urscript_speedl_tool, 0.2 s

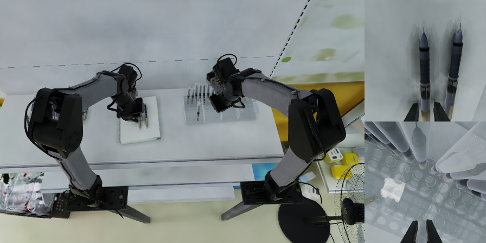R 130 753 462, -15 96 25, 87 0 49, 11. L -193 791 426, 21 98 -3, 97 -20 13, 19. Camera 831, -2 89 46, 100 2 0

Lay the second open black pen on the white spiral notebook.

speedl(in_tool([-0.024, 0.002, 0.013, 0.07, 0.35, 0.04]), a=5) # right
rq_move(255) # right
speedl(in_tool([0.014, 0.012, -0.080, -0.12, 0.32, 0.29]), a=5) # left
rq_move(189) # left
